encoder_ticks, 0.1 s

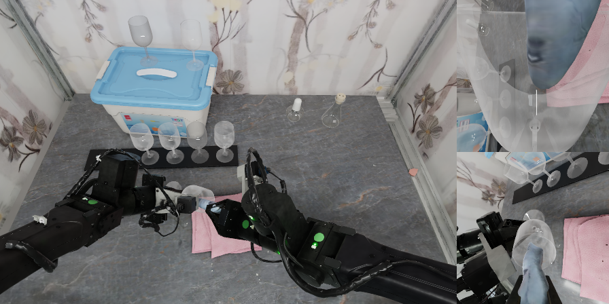R joints 56 79 44 3 1 60, 234 34 164, 49 70 -52, 15 -66 -73, 21. L joints -21 78 36 -4 24 75, 304 124 99, 46 -60 -66, -80 4 -60, 7. Camera -6 -2 712, 58 2 -81, 2 -100 -1
2682,2945,2552,2085,2057,2733,21,1813,2941,2463,2003,2324,2906,7

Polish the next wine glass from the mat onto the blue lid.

2664,2971,2577,2077,2058,2735,0,1806,2934,2467,2006,2324,2907,0
